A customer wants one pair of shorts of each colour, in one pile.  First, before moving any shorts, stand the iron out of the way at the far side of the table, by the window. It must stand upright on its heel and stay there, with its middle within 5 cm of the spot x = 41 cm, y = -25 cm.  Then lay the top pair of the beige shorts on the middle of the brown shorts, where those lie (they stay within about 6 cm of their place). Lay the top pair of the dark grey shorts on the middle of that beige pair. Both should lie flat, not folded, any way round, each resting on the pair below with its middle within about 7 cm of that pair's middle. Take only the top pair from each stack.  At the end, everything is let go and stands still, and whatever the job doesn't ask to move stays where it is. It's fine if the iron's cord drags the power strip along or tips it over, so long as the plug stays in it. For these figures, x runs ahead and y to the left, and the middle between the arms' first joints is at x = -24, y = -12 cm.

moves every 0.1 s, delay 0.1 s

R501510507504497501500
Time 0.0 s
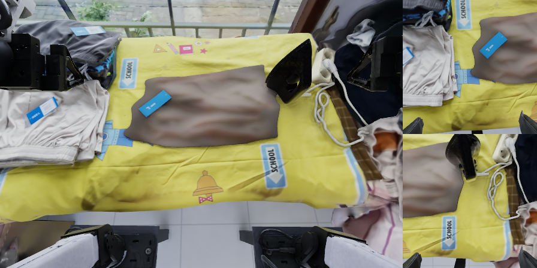C565 R570564306499587549600500501092 L435567308503589545600497498092

R502521515509495501500
R501533521515490503500
R500537522519487503500
R498539523520483504493
R495541525520481504493
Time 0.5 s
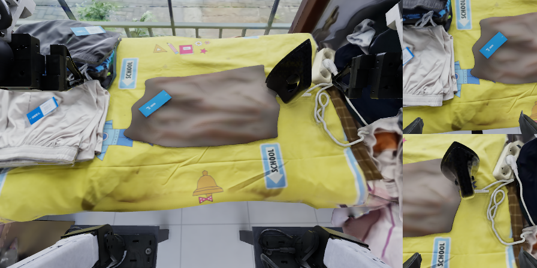C565 R574580317494576565600501507089 L435567308503589545600497498092

R493541526520480505493
R492541525521480505500
R491535521518482505500
R490535517514483505500
R490520509508487504500
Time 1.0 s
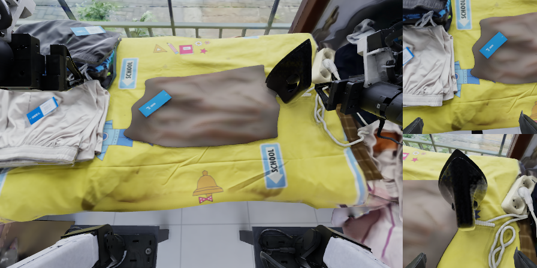C565 R575597330479555581597500525083 L435567308503589545600497498092

R491507502504491503500
R493496500504494501500
R496494500504496500500
R498496500503497499500
R498496500503497499500
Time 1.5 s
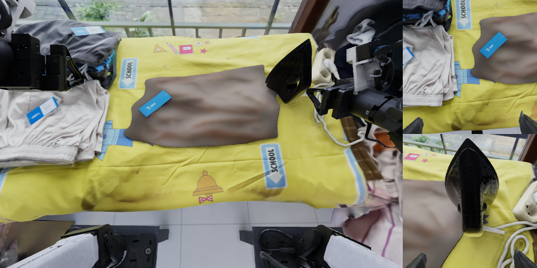C565 R573600330473553581595503530083 L435567308503589545600497498092

R499496500502498499500
R499497500
R500498500
R500498500
hold
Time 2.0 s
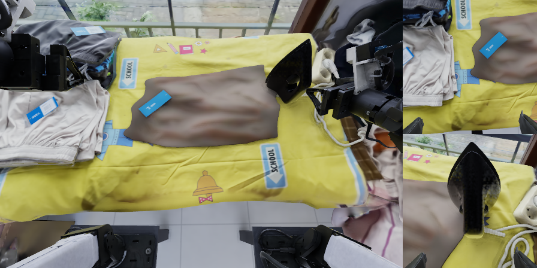C565 R573600330471552581595502532083 L435567308503589545600497498092

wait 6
R498503508
R496508516500499500500
R494516524499500500494
R491524529497500501494
R491523530497501501487
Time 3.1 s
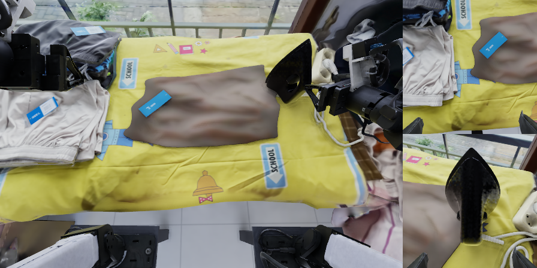C565 R572602336470550582594500534077 L435567308503589545600497498092

R492520529497502501489
R494515527498503501489
R496510525499503501494
R499505518499503501492
R500502513499503501494
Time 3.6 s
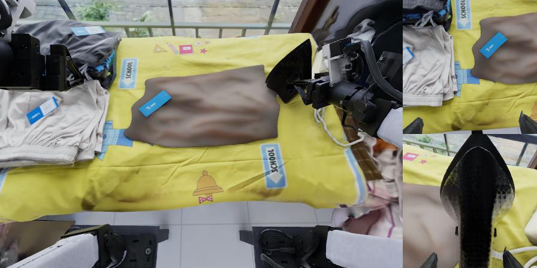C565 R569609343470551581594501535059 L435567308503589545600497498092

R500500510
R500499510
R500500509
R500500509
R500500507499501500460
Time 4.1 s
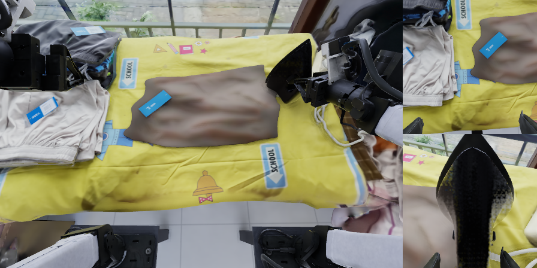C565 R569609344471551581594502533056 L435567308503589545600497498092

R500500504499501500460
R500500502500500500466
R500500501500500500466
R500500501500500500466
R499493502
